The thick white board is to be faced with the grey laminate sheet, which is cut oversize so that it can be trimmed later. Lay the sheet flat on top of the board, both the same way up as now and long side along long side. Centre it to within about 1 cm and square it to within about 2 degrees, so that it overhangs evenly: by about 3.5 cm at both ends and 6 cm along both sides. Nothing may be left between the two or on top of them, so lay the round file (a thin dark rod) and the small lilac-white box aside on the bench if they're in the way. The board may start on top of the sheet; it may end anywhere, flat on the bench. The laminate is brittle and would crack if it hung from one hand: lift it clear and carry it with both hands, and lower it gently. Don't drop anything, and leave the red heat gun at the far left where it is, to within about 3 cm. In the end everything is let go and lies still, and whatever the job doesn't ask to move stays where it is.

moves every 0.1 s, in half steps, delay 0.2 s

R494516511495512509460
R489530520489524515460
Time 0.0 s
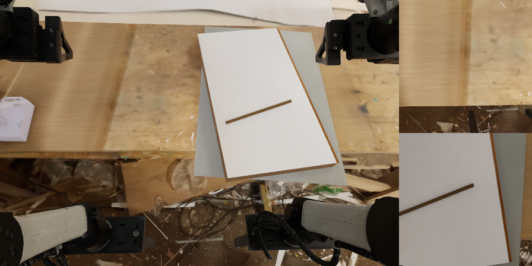C563 R570575328503588547600496502094 L431577325503590544600495502094

R483546528485534521468
R480554532481540523489
R478554531481546523494
R479552528483548522500
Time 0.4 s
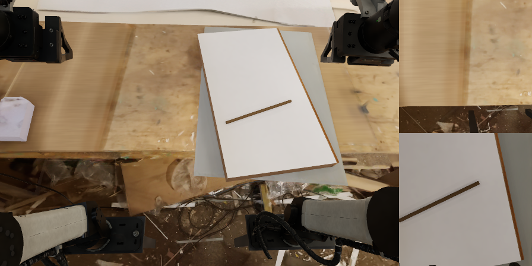C563 R568579330501591542600502493047 L431577325503590544600495502094

R478554526482550520500
R479556523481552518500
R479558523480552515500
R479560522479554513500
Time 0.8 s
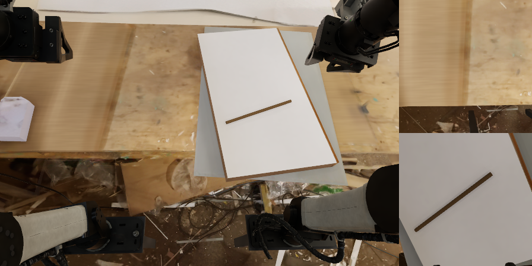C563 R564587333498595533596511473044 L431577325503590544600495502094

R477560518478554511500
R477560513480554508500
R477562512479554506500
R478562509479554506500
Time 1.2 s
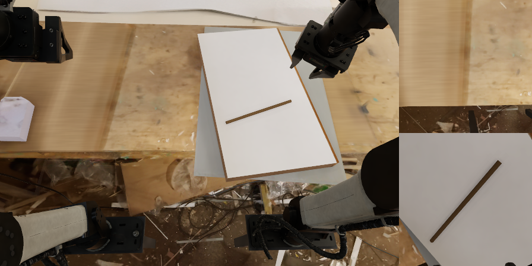C563 R560596336497597523586514451044 L431577325503590544600495502094

R477564507478556505500
R477564503477556501500
R476566499476556499500
R475566497477556496500
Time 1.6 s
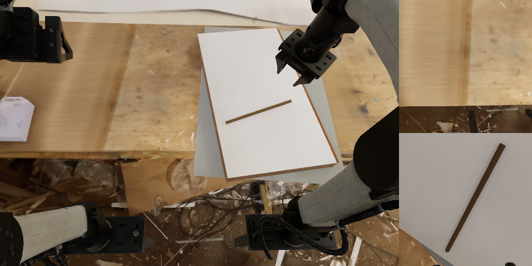C563 R555604338497599514571512431044 L431577325503590544600495502094

R477576492476556494500
R481580490478552494500
R487566490483542494500
R496558491487530494500
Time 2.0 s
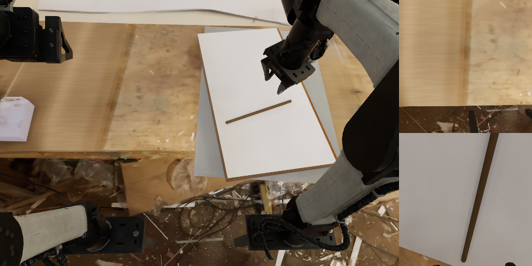C563 R549614339499600505553505415044 L431577325503590544600495502094

R503550492493518492500
R504550490493512492500
R504548490493508492500
R503542490493506494500
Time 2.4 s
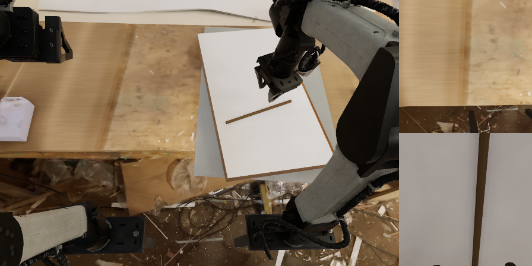C563 R547622339499600501541502409044 L431577325503590544600495502094

R504536490493506494500
R504532488491504495500
R504532488491504495500
R503534486491504493500
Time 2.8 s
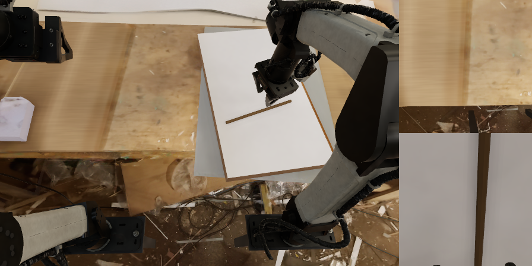C563 R547626339500600502539502408044 L431577325503590544600495502094

R504532483489504494500
R504526483489502494500
R504520483491502493500
R505516481491502495500
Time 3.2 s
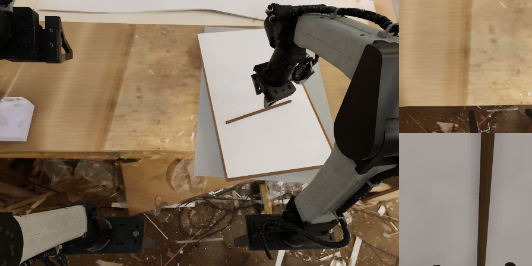C563 R546629340500600502539502408044 L431577325503590544600495502094

R505516481491502493500
R505514481491502493500
R505512481491502495500
R506510483490502496500
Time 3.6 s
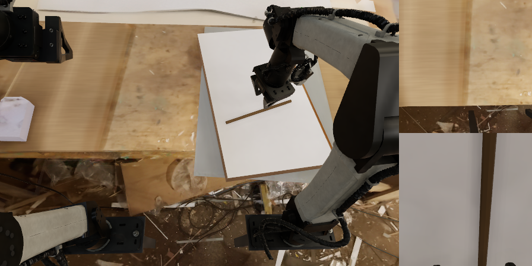C563 R546630340500600502539502408044 L431577325503590544600495502094

R505508485492502497500
R504504488492502497500
R502500488
R502500488
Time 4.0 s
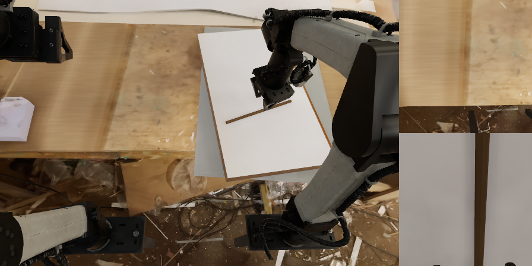C563 R547631339502600500538499407044 L431577325503590544600495502094

R501498493
hold
hold
hold
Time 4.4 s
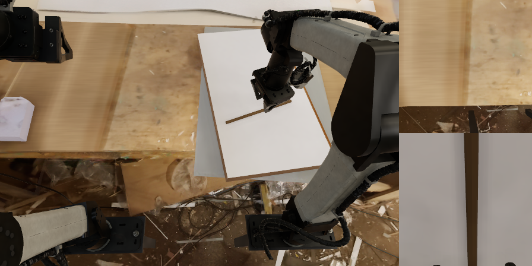C563 R547631337503600497537497407044 L431577325503590544600495502094

R500498504
R500498504
R498496505
R498498505
R500498504
R500496504
R494510502
R493522499
R490530497
R492530497
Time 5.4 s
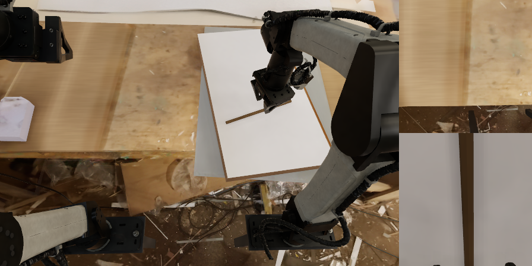C563 R547631337503600496537496407044 L431577325503590544600495502094

R495532498
R496530501
R498532501
R498534501
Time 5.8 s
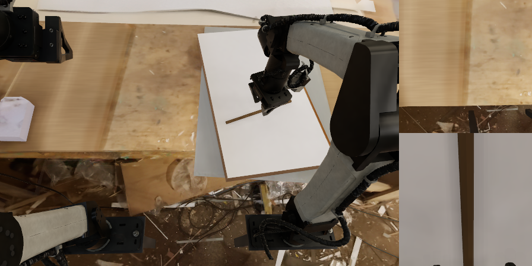C563 R546634336503600496538495408044 L431577325503590544600495502094

R498534501
R496532501
R496524501
R498518501
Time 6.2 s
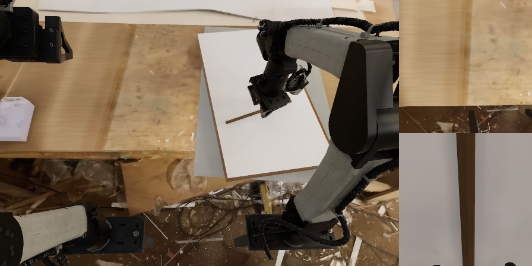C563 R546637336503600496538495407044 L430577325503590544600495502094

R497516499
R499516498
R499516496
R497510499
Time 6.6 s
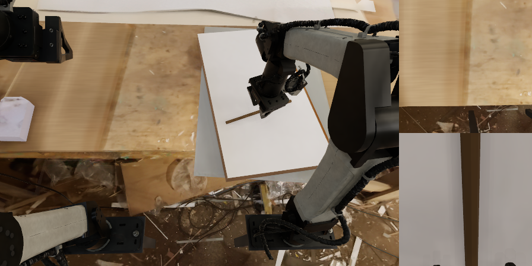C563 R546638337503600497538496407044 L430577325503590544600495502094

R499504503
hold
hold
hold
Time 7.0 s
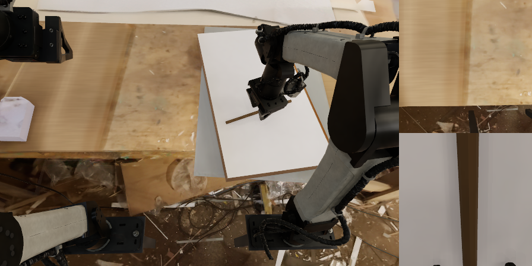C563 R546639336503600497538496407044 L430577325503590544600495502094

hold
R501500497500500500460
R499500498500500500460
R499500498500500500477
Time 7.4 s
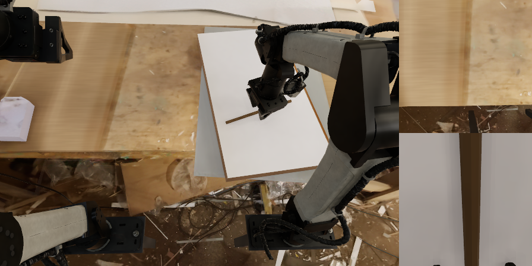C563 R546640336503600497538497407033 L430577325503590544600495502094

R499498498500500500492
R499498498500500500492
R499498498500500500492
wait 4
R527468502500494500492
R554438506500490500492
R581440508500478500492
R597444515503470501492
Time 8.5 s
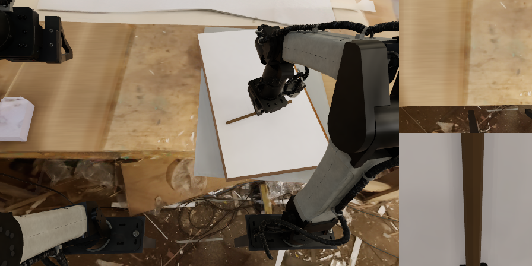C563 R546639336503600497538496408009 L430577325503590544600495502094

R597458515505460502492
R592466515504454500492
R590468520504450500492
R591472523504448500492
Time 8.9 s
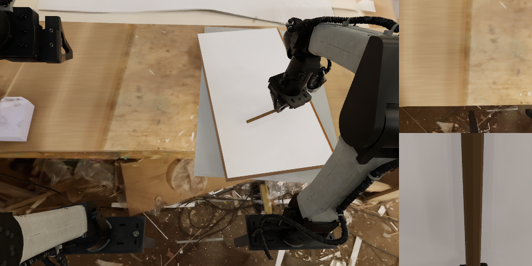C563 R561636337502600495545495411009 L430577325503590544600495502094

R564480519503460501492
R566490514500460500492
R572492514498458501492
R588490521500454500492
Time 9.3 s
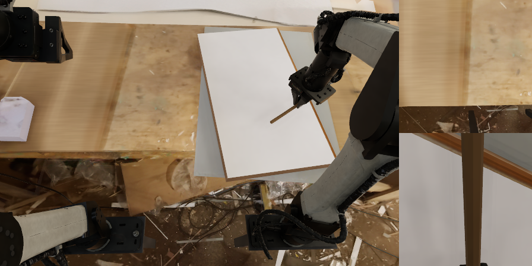C563 R574634339503600498559497419009 L430577325503590544600495502094

R572486518503466501492
R571488515502464499492
R572488514500460500492
R588488521500456500492
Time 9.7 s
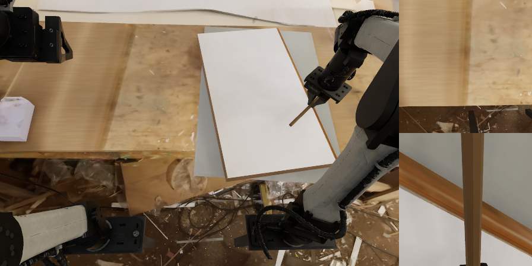C563 R586635341503600498570497429009 L430577325503590544600495502094

R573490516502466499492
R574490511502464499492
R575488511500460500492
R592488519500456500492
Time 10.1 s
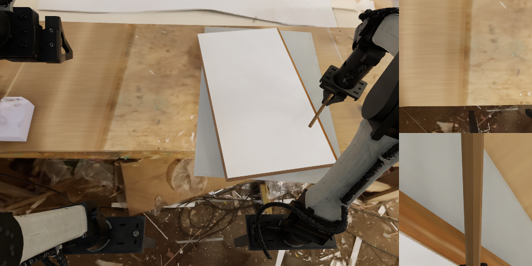C563 R597635343503600499579497439009 L430577325503590544600495502094

R572490514502466499492
R574492507500464500492
R573492505499460503492
R588492516501456502492
